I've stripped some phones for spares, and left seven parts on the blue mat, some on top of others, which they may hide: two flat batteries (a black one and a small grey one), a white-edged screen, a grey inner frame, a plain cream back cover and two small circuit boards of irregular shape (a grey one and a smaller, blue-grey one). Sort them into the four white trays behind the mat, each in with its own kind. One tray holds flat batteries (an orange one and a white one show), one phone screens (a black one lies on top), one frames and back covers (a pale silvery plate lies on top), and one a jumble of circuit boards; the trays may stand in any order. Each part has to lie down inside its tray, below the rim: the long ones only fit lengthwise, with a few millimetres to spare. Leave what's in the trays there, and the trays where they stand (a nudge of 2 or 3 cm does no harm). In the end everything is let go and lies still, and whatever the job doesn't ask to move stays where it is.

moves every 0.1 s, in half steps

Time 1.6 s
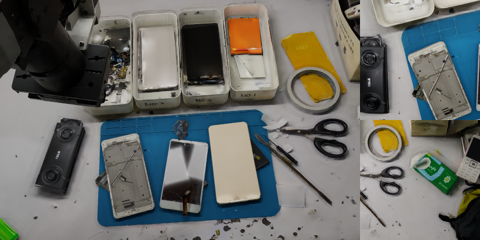C562 R570595316501587549600499499093 L465626326505598519598499480044

L540548513490502503500
L540548513490500503500
L543546513490500503500
L554556517485504505500
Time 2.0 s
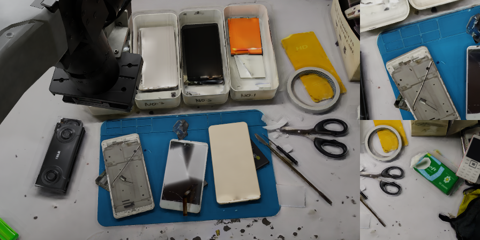C562 R570595316501587549600499499093 L472635328504599512597499477044

L543542513490502503500
L543538519493502504500
L547534521496502501500
L555542524494502502500
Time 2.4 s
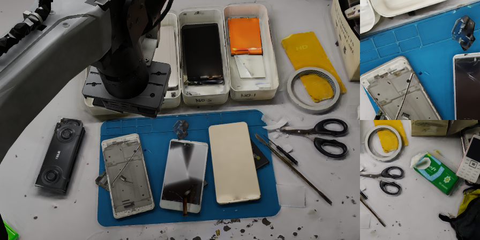C562 R570595316501587549600499499093 L480644330502600506596499474044

L546538516494502502500
L536534514
L527526513500498500500
L527524513
